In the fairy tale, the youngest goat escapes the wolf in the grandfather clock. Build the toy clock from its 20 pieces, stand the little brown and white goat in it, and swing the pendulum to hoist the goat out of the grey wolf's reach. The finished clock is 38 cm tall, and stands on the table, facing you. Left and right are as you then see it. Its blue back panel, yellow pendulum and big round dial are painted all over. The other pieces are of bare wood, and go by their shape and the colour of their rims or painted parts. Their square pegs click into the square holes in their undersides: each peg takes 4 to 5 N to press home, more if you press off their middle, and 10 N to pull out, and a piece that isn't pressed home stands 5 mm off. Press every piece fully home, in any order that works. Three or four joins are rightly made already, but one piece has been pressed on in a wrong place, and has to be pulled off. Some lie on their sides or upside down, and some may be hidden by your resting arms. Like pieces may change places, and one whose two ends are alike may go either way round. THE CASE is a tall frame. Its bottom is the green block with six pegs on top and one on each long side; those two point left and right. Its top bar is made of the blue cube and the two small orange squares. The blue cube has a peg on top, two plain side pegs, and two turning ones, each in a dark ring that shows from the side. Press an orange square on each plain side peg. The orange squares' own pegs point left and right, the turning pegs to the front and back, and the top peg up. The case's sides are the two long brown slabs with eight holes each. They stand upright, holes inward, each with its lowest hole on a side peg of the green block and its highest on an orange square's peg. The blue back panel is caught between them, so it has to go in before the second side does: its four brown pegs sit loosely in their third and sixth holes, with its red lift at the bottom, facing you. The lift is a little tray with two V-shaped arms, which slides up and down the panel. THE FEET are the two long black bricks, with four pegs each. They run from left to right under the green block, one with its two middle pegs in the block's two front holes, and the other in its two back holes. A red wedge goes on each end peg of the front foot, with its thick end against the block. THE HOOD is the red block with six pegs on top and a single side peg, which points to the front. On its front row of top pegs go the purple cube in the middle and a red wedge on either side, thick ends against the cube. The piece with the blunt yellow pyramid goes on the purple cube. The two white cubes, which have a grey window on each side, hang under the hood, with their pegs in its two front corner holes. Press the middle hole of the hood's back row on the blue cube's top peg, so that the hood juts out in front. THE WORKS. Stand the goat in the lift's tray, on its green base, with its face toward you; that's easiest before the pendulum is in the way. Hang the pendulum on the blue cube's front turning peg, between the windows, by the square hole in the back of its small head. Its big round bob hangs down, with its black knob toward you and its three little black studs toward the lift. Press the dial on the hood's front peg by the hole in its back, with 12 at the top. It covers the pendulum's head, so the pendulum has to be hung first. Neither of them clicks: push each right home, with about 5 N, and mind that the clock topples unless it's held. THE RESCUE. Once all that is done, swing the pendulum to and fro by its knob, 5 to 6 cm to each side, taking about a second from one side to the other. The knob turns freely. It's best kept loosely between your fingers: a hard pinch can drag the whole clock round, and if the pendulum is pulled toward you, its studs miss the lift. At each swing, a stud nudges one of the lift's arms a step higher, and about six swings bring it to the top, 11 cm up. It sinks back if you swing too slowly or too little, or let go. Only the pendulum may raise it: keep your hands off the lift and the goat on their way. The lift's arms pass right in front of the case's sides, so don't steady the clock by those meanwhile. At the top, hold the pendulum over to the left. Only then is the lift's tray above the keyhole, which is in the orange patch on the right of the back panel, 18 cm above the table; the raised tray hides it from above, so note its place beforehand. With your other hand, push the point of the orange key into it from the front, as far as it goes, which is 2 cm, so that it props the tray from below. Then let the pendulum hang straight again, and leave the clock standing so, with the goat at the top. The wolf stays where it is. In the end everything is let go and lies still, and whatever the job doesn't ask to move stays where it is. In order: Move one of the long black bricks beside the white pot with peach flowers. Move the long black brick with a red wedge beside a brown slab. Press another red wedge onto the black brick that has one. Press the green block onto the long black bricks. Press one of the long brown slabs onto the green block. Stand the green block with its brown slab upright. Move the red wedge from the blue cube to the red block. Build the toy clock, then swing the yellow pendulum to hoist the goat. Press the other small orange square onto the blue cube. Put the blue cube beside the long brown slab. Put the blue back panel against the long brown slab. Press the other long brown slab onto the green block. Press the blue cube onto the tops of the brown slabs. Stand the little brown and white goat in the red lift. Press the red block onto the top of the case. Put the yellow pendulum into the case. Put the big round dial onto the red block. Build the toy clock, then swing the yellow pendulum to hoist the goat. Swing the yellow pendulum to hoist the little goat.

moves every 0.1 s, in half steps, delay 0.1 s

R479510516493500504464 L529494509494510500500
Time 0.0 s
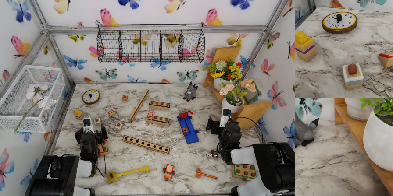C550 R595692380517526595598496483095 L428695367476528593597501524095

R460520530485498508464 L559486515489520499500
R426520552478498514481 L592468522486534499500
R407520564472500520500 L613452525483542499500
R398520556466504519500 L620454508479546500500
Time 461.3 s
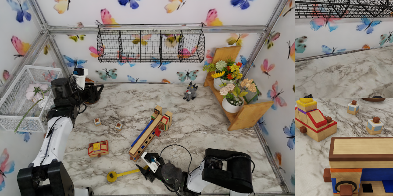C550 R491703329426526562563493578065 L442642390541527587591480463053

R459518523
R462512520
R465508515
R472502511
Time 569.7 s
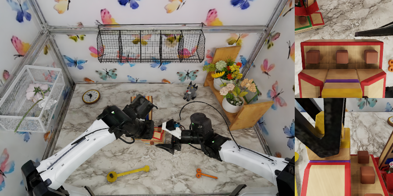C550 R510670341408532523520489597085 L500659338537587533593470477031

R500494508507502505500
R500494508505502503500
R500492508505502503500
R500492508505502503500
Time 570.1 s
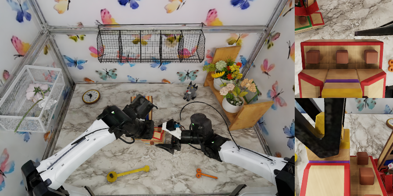C550 R509670341408530523521488597085 L500659338537587533593470477031

R501492507505502503500
R501494507
R501494507
R501492507
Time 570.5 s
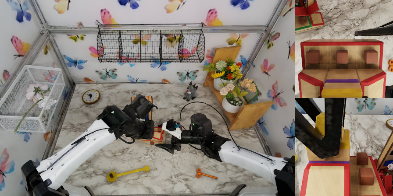C550 R509670341407530523521488597085 L500659338537587533593470477031

R501492507
R501492507
R501492507
R501492507
R501492507
R501494507
R500496506
hold
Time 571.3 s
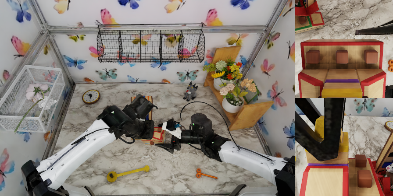C550 R509669342407529524521487597085 L500659338537587533593470477031

hold
hold
hold
hold
R501502501500502500462
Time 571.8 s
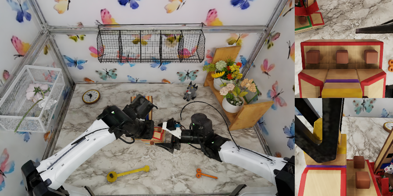C550 R509669342407528525521486597085 L500659338537587533593470477031

R501500501500502500462
R501500501500500500480
R500500500500500500485
R500500500500500500485
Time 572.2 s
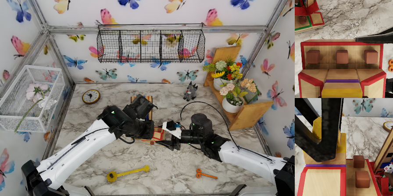C550 R509669342407528525522486597064 L500659338537587533593470477030

R500500500500500500485
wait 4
L500498500500500500520
L500498500500500500520
L499500499500500500515
R499488499 L495510497
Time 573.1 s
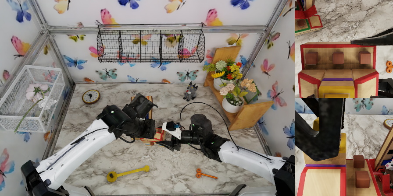C550 R510671342408530525522487597064 L501658339538586534592468477049

R497484500 L492514494
R497484500 L492514494
R497484500 L493514493
R497484500 L492514491496500504500
R499484501 L493514493
R499484501 L491514492496500504500
R499484501 L477492480496498504500
R497484500 L462472469496498504500
R497484500 L451452460496498504500
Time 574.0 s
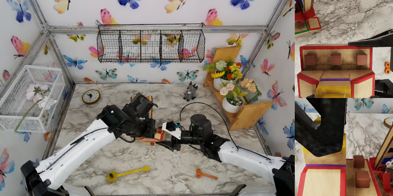C550 R510671342408530525522487597064 L501657339539586534592468477049

R497484500 L445442456496500504500
R499484501 L441442475507502505500
R499484501 L438448496515504505500
R499484501 L427436508534510505500
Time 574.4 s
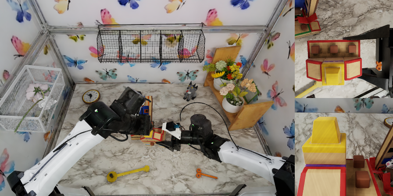C550 R510671342408530525522487597064 L496644336542582539590465475049

R497484500 L421418511548514503500
R492458497504492510490 L415402504561516505500
R485432492503486516490 L416390499568516504500
R476392492501478526490 L423396488569516508500
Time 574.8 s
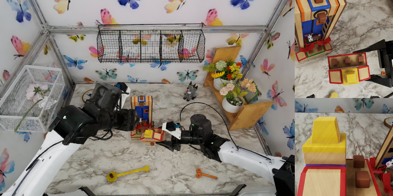C550 R509671342408530524522488597064 L483629337546569556589470465049

R469360493502470533490 L427408482566514514500
R471352494499466535490 L443428475556514517500
R472360493497462532490 L456444475549512518500
R477380502491464526490 L470464481534508518500
